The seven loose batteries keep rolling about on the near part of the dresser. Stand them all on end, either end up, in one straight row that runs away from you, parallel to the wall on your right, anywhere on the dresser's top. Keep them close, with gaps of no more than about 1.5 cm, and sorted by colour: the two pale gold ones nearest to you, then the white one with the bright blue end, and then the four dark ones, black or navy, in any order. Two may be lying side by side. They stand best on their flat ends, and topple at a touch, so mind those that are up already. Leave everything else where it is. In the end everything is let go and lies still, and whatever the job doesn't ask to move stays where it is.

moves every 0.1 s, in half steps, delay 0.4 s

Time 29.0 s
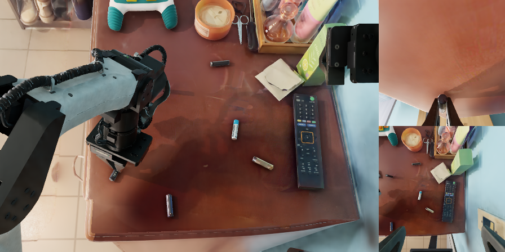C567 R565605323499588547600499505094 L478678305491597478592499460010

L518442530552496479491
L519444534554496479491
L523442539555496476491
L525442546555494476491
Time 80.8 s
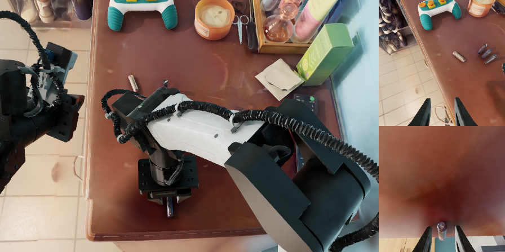C567 R503680289506595471600497509029 L459652329529565570593499462030

hold
R503502497
hold
hold
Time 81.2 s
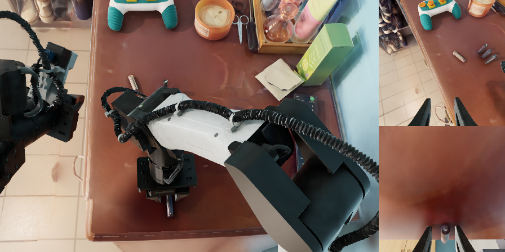C567 R502681290504596472600499509029 L459652329529565570593499462030

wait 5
R502502499500498500471
R502502499500498500471
R506502498501498497489
R506502498501500497491
R506502498501500497491
R506502498501500497491
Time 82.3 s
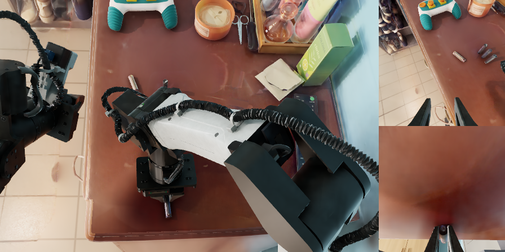C567 R502681290502596471600500509009 L459652329529565570593499462030

R506486498503500497491
R506470498506500498491
R504460501516500499491
R505452503525500500491
R501440510540502502491
R493434517552502504491
R490434526559504506491
R487434538563506507491
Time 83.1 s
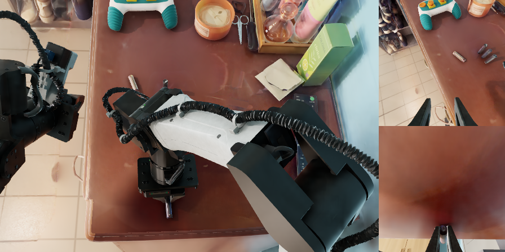C567 R503680290503596473600500510009 L459652329529565570593499462030

R486434547565508506491
R484432549566510508491
R484430554566510510491
R485428557568510510491
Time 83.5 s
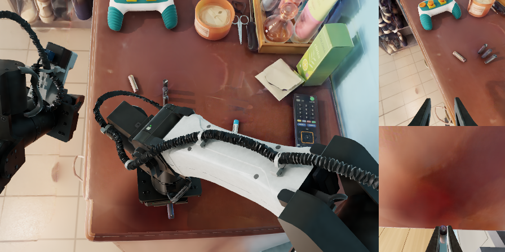C567 R503673289502600492599499512009 L459652329529565570593499462030

R485428564569510512491
R483428566571510513491
R482426569572510515491
R481424571572510515491
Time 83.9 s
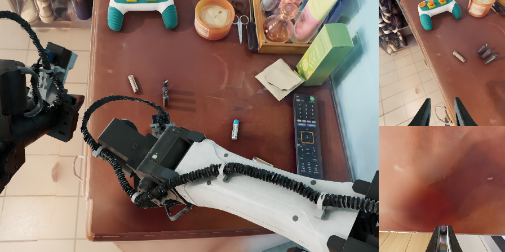C567 R501666293501598519599497512009 L459652329529565570593499462030

R480422576573510517491
R481422578573510519491
R481422578574508521491
R478420576576508520491
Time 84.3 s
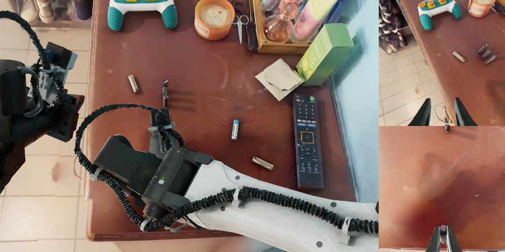C567 R501661300500588547599493512009 L459652329529565570593499462030

R478418576576506520491
R476414577578506519491
R478418574574508521491
R478420574572510521491
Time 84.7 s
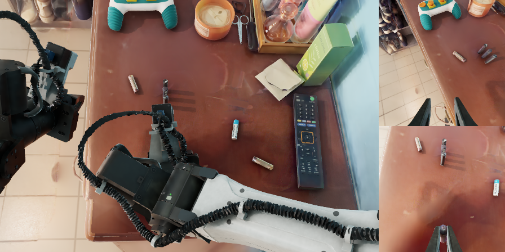C567 R501659307500575566599493508009 L459652329529565570593499462030

R481438571561510520491
R487458569552512517491
R489472564540510519491
R485478559531508519491
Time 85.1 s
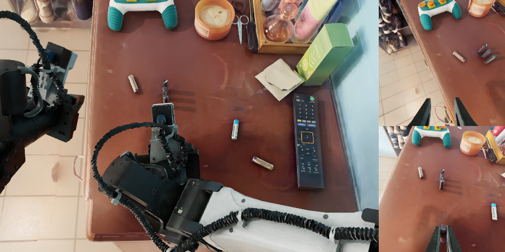C567 R500656316497551586599492508009 L459652329529565570593499462030

R485478553526506521491
R484480549521506521491
R485482545519504519491
R484486541516502518491
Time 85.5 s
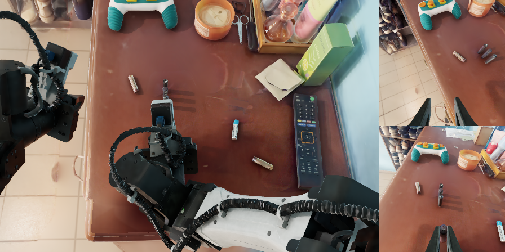C567 R501660323499538592599490505009 L459652329529565570593499462030

R482488537514500519491
R482488535512500519491
R483488531512498517491
R482486529512500517491
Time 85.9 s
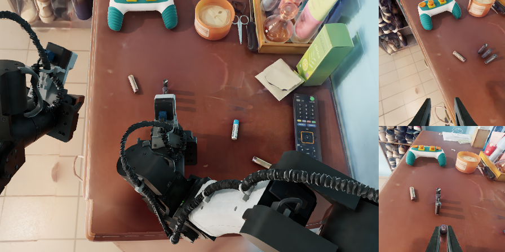C567 R502663328501535594600491503009 L459652329529565570593499462030

R481484527511500515491
R481484525511500515491
R482476523513500515491
R480474523514500517491
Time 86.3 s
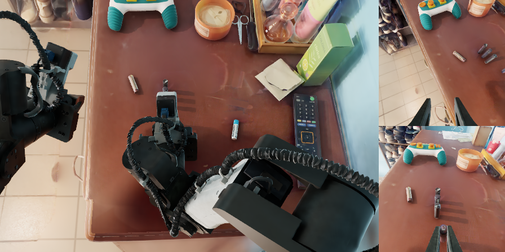C567 R502667332500535594600492503009 L459652329529565570593499462030

R480474523513500515491
R482476523511502515491
R483476520511502515491
R481474521511502515491
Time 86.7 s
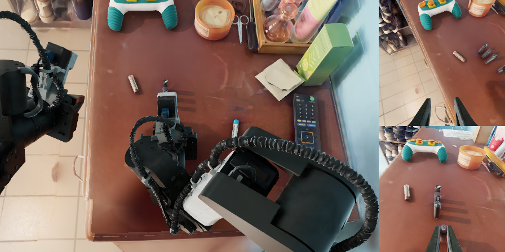C567 R502670333500535594600492503009 L459652329529565570593499462030

R481472521511502515491
R481474521511502515491
R481476519511500513491
R481476519511500513491
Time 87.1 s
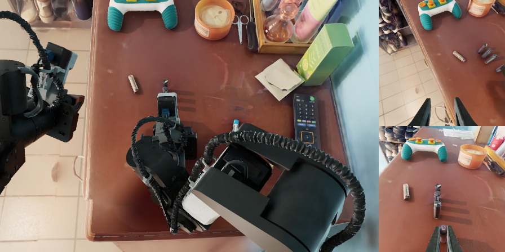C567 R502671333500535594600492503009 L459652329529565570593499462030

R483476518510500512491
R482476516510500512491
R484476516508500512491
R484476516507502510491
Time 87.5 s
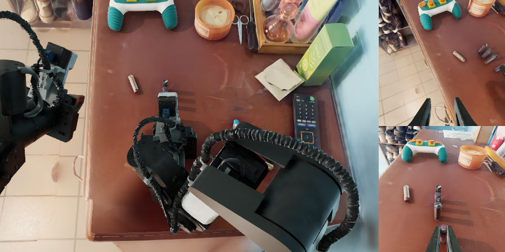C567 R502671334499533594600494503009 L459652329529565570593499462030

R486476515507502510491
R485478513507502510491
R492484507504502507491
R497490503
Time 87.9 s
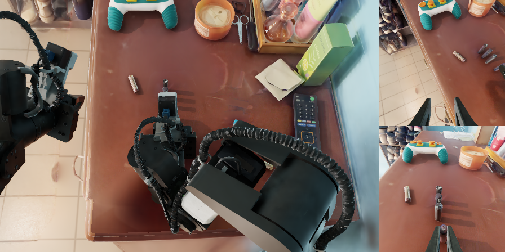C567 R501671334499533594600495503009 L459652329529565570593499462030

R501494502
R501496502
hold
hold
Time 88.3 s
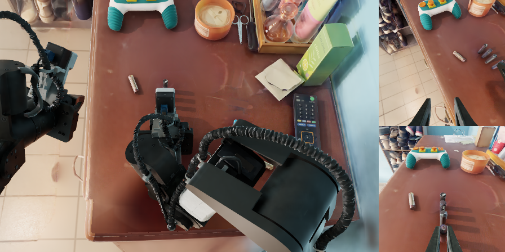C567 R500669336498530595600498503009 L459652329529565570593499462030

hold
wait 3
R502502506
R501506510
R501508510
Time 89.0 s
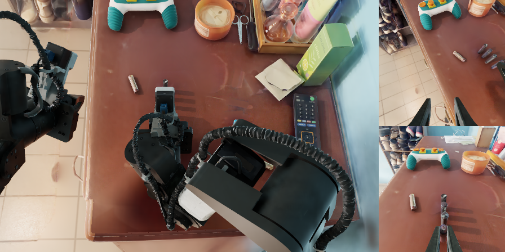C567 R499669336497530595600499503009 L459652329529565570593499462030

R500514506
R497524503
R496528501
R496526501
R496516499
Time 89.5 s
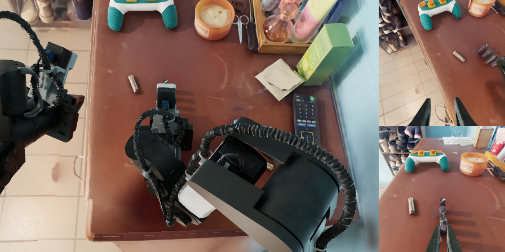C567 R500668338499529596600500501009 L459652329529565570593499462030

R494508502
R496508499
R496508499
R496508499
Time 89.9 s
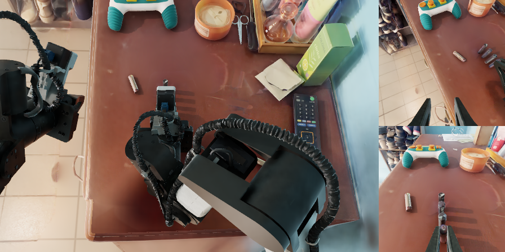C567 R500671338499530595600498501009 L459652329529565570593499462030

R496508499
R496508499
R497506499
R497506499
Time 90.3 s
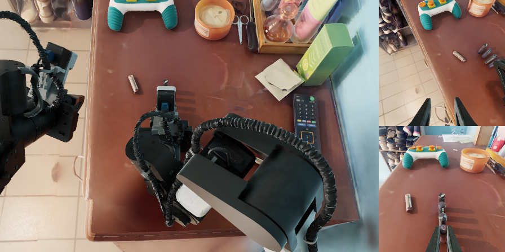C567 R500671338499530595600499501009 L459652329529565570593499462030

R499506498
R497506499
R499506498
R499506498
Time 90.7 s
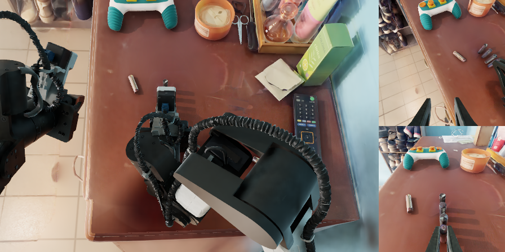C567 R500671338499529596600500501009 L459652329529565570593499462030

R499506498
R499506498
R499506498
R499506498
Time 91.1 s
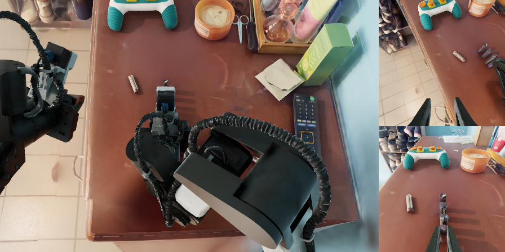C567 R499671338499529596600500502009 L459652329529565570593499462030

R499506498499498498531
R501506497499498498531
R501504497499500498523
R504492501
R504490501
R504490501
R504490501
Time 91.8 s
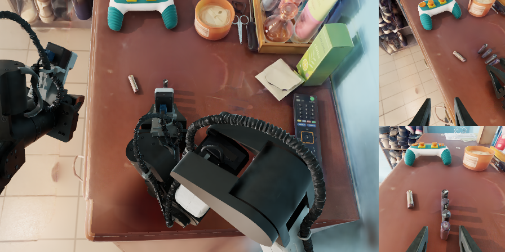C567 R499673338497531595600498504039 L459652329529565570593499462030

R504490501
R504490501
R504492501
R504492501
R504492501
R502492499
R500492500
R500494500
hold
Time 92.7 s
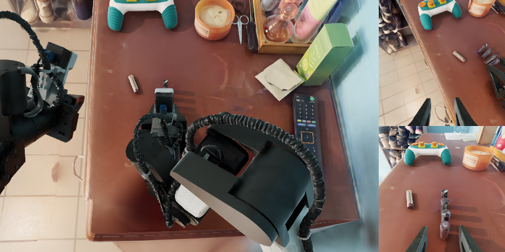C567 R499673338498531595600498503039 L459652329529565570593499462030

hold
hold
R500494487
R500488475
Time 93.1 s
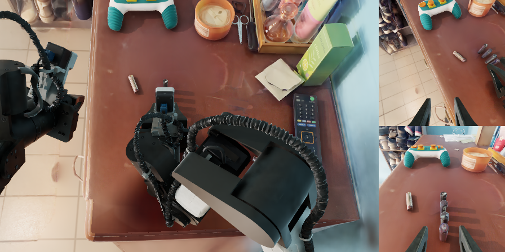C567 R499672338498530596600499502039 L459652329529565570593499462030

R501478470
R497476470
R497478472
R502482472
R509486476487502498500
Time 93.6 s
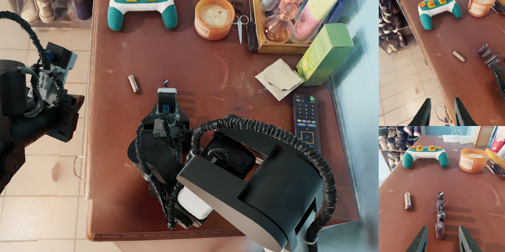C567 R500670336499529596600498502039 L459652329529565570593499462030

R512490479478504497500
R527496485463504497500
R536504488453504496500
R539516492442504497500
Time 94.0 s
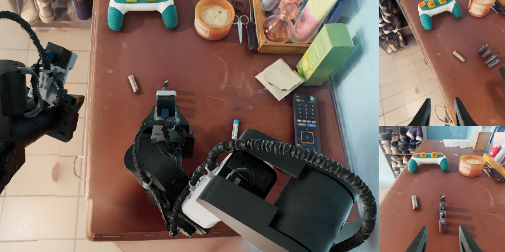C567 R500665333498528596600499502039 L459652329529565570593499462030

R546526492438504497500
R546536485434502496496
R546538481432500497500
R543534482430500499495
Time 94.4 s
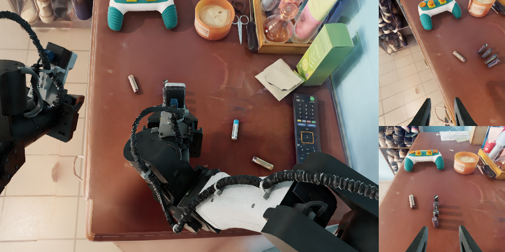C567 R504659331501539592600501499039 L459652329529565570593499462030

R540528481432500503500
R538526480432500505500
R539526477435500506500
R537526478435498506500
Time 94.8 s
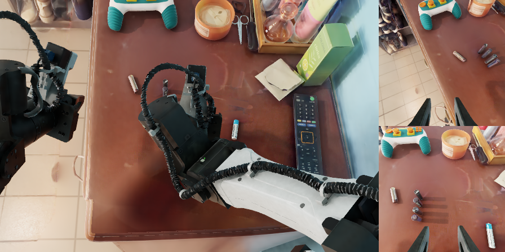C567 R513660332506562578600499494035 L459652329529565570593499462030

R537530478433498507500
R534538476430496505500
R535542472428496506500
R533540471429496508500
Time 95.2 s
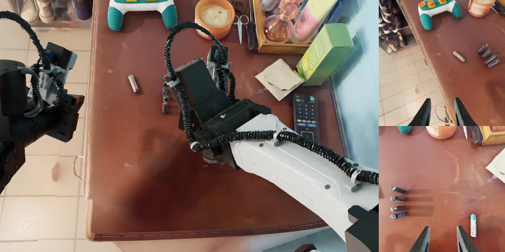C567 R522660333507580559599500489034 L459652329529565570593499462030

R531538471433496509500
R517530469446494509500
R511530467449494510500
R507528468451496510500
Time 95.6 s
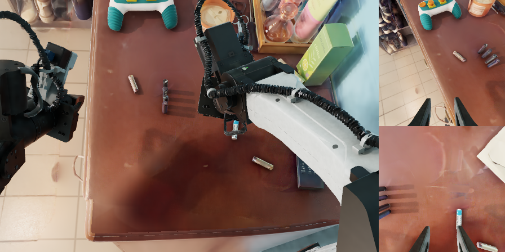C567 R530663334506593536599499485034 L459652329529565570593499462030

R507526477452498509500
R503524476461498508500
R502522472459498509500
R500522473453500511500
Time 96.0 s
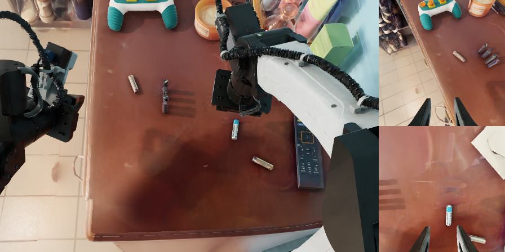C567 R535665334504599516599498484034 L459652329529565570593499462030

R499522477457500510500
R498526473459502509500
R495526466461500508500
R492520469467500508500
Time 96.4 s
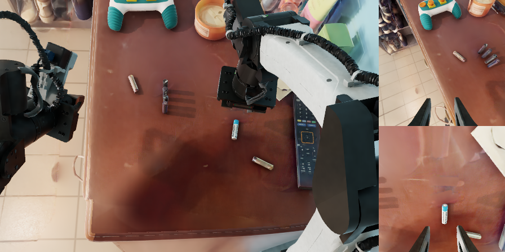C567 R537667334502600503599498484034 L459652329529565570593499462030

R491516471473500507500
R491512473477500507500
R491510478479500507500
R491512480479502507500
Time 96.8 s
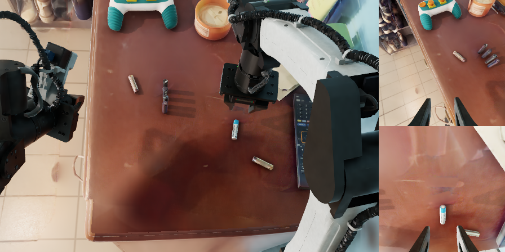C567 R538669334501600492599498484034 L459652329529565570593499462030

R491512480481502506500
R495512478483502505500
R496506482489500504500
R499500490492500502500
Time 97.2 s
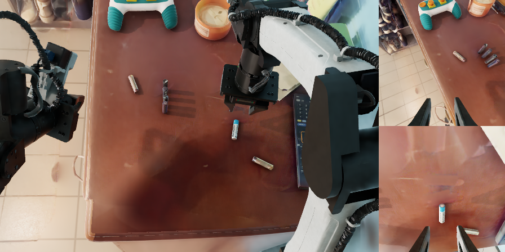C567 R538669333500599489599498484034 L459652329529565570593499462030

R499500496
hold
hold
hold
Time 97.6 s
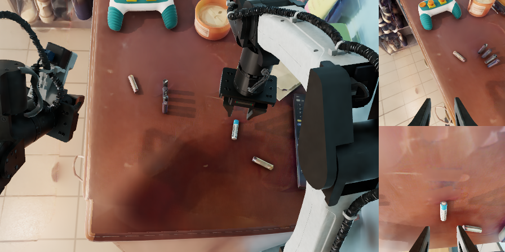C567 R537671331498598481599499484034 L459652329529565570593499462030

hold
R500516500496502499500
R499530498492502501500
R499528498494502500500
R500528500494502502500
R499524503497502503500
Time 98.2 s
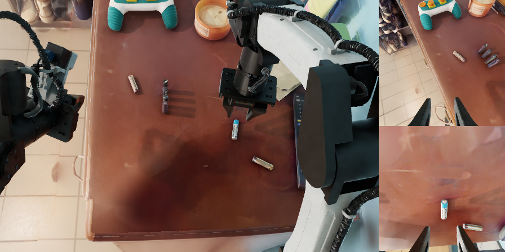C567 R537671330497598480599499484034 L459652329529565570593499462030

R499528504495502504500
R497522505
R496518508
R495514510503500501500
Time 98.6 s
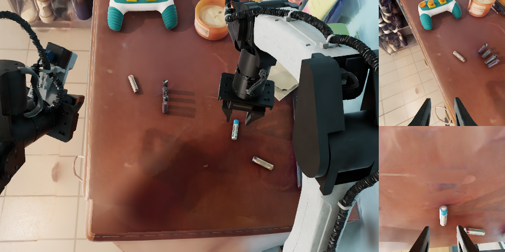C567 R537675329497597475599498483034 L459652329529565570593499462030

R495516512
R495520512501500502500
R495522512
R496516514
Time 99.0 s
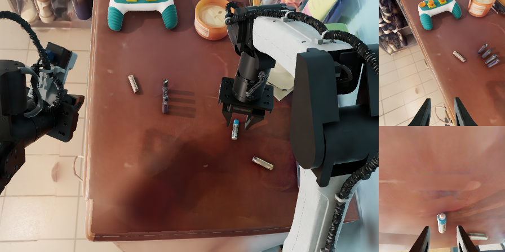C567 R537678328497596471598498482034 L459652329529565570593499462030

R496510514
R495506512
R495506512
R497506511
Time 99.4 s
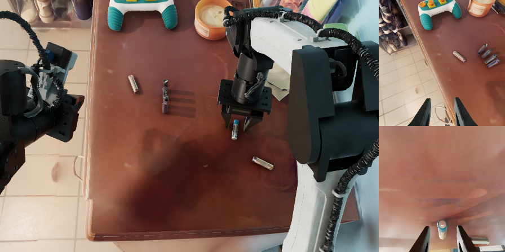C567 R537680328497595469598498482034 L459652329529565570593499462030

R497506511
R497506511
R497506511
R497506511
R497506511
R497506509
R498504507
R498504507
R498504507
R498504507
R498504507
R498504507
R498504507
R498504507
R498504507
R498504507
R498504507503500501466
R498504507503500501466
R505500503501500497487
R506500500501500496491
R504500499499500496491
